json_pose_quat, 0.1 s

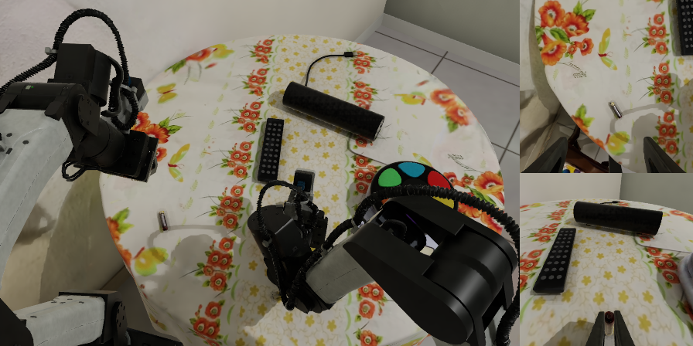R 335 31 48, 95 1 -30, 3 -100 4, 9. L 249 309 175, 44 1 -90, 2 -100 0, 70. Camera -120 -2 719, 59 15 -80, 26 -97 0
{"right": {"position": [0.335, 0.031, 0.048], "rotation": [0.007, 0.805, 0.021, 0.592], "gripper": 0.009}, "left": {"position": [0.249, 0.309, 0.175], "rotation": [0.004, -0.975, -0.008, -0.223], "gripper": 0.070}}

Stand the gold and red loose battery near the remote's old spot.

{"right": {"position": [0.335, 0.033, 0.052], "rotation": [0.002, 0.802, 0.016, 0.597], "gripper": 0.000}, "left": {"rotation": [0.005, -0.975, -0.008, -0.223], "gripper": 0.071}}
